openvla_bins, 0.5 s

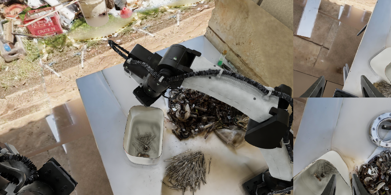R -6 -2 617, -26 28 93, 69 -62 38, 26. L -205 178 365, -34 18 92, 68 -63 37, 60. Camera 713, 0 -51 -86

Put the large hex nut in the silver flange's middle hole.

122 163 111 101 155 190 71 128 128 128 128 128 128 163
